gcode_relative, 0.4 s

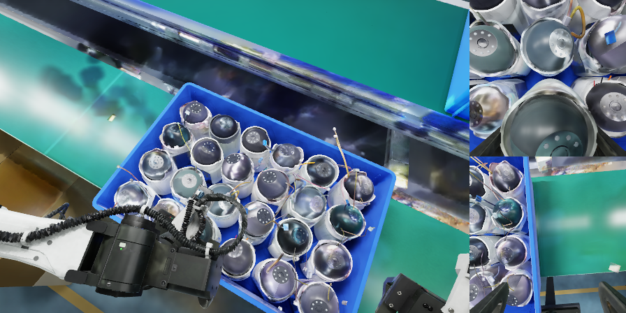R 226 -328 270, 46 -4 -89, -8 -100 0, 91. L 152 54 180, 43 -1 -90, -2 -100 0, 82. Camera 117 -60 735, 37 20 -90, 48 -88 0

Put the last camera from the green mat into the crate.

T1 G91 G1 X0.0 Y0.0 Z0.0 A0.0 B0.0 C0.0 S91.1
T2 G91 G1 X0.0 Y0.5 Z-12.4 A0.0 B0.0 C0.0 S66.2
